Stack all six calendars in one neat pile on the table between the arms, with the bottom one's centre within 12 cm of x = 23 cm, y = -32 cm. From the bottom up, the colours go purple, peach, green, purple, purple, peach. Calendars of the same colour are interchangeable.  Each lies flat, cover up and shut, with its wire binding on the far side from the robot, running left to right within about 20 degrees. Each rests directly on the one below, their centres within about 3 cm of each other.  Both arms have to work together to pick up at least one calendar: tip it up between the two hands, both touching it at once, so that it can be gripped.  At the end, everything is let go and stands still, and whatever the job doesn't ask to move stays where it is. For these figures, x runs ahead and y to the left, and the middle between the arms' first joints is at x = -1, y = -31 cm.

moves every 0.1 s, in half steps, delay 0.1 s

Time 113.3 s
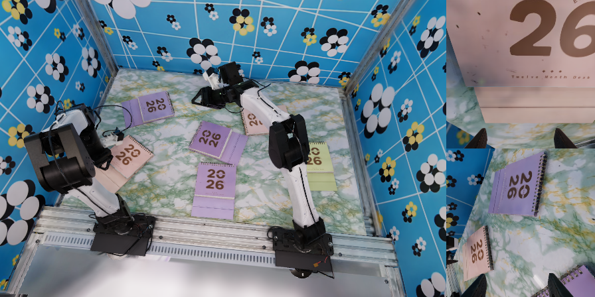C561 R482683404423559522563568538053 L392705347489598486581501442059

hold
R498496498
R498496498
R498496498 L500520498500504500500
R498496498 L500538496500506500500
R498496498 L500550496
R498496498 L500552496
R498496498 L498540502
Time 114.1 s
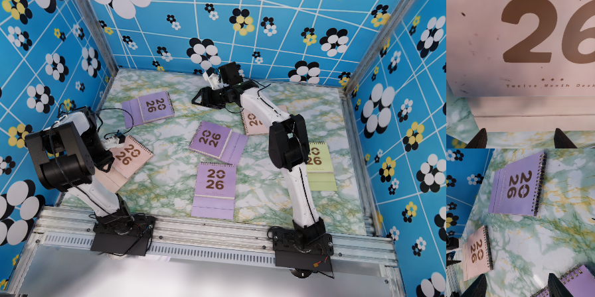C561 R482683404423560522563568538053 L392709346489598485581499441059

R498496498 L499530506
R498496498 L503522510
L507520511
L514516517
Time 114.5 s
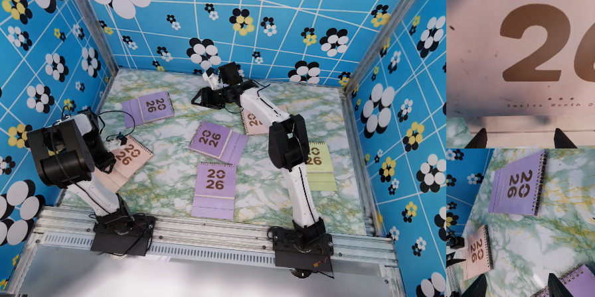C561 R482683404423560521563568539053 L392712347489598486580500440059

L518512523
L524506540504512500500
L527502558508524499500
L534500567508528499500
